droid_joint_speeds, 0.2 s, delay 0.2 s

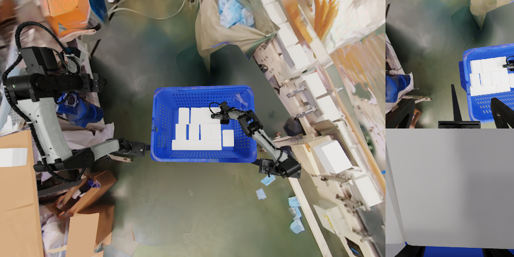R joints 39 206 141 -22 -9 -55, 316 -140 437, -6 15 -99, 100 8 -5, 64. L joints 13 77 98 -85 7 11, 271 475 1177, 46 -1 -89, 0 -100 2, 94. Camera 59 -3 1757, 11 8 -99, 13 -99 -6

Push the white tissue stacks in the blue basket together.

[-0.03, -0.11, -0.22, 0.15, 0.01, -0.02, 0.32, 0.00, 0.00, 0.00, 0.00, 0.00, 0.00, 0.00]
